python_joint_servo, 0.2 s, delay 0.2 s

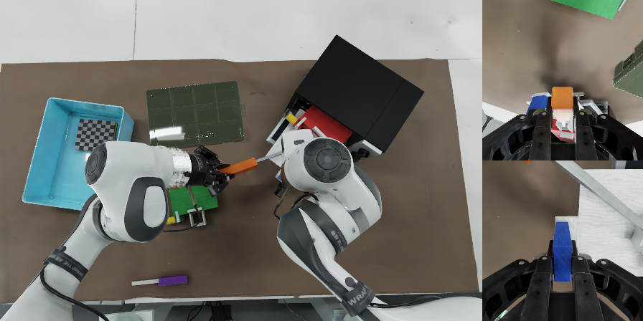R joints -10 9 40 -110 -8 117 -18, 513 -120 149, -1 -1 -100, 80 -60 0, 19. L joints -14 4 -16 -118 -45 133 -114, 529 45 175, 4 -60 -80, 90 36 -23, 25. Camera 458 19 877, 14 -1 -99, -1 -100 1
right.servo_j([-0.179, 0.154, 0.704, -1.928, -0.145, 2.046, -0.311])
right.gripper.move(0.019)
left.servo_j([-0.246, 0.070, -0.279, -2.053, -0.781, 2.321, -1.989])
left.gripper.move(0.025)

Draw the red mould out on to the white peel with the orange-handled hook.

right.servo_j([-0.179, 0.154, 0.704, -1.929, -0.145, 2.046, -0.311])
right.gripper.move(0.000)
left.servo_j([-0.196, 0.020, -0.241, -2.091, -0.801, 2.170, -1.827])
left.gripper.move(0.000)
